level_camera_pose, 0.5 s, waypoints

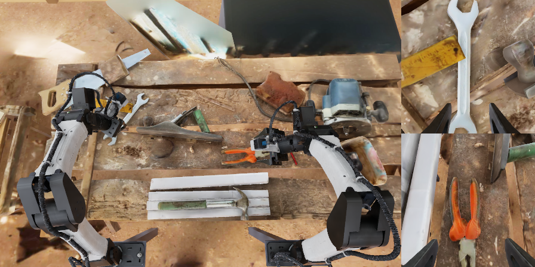R 206 838 187, -65 76 1, -7 -8 100, 78. L -307 862 294, 23 93 30, 83 -3 -56, 47. Camera 924, 0 96 28, 100 0 0
R551710297435576501493492600078 L423716324523593530583497444047

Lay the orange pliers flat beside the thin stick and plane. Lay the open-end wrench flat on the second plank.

R551711295432574499494496600079 L422713326525591534582499443045
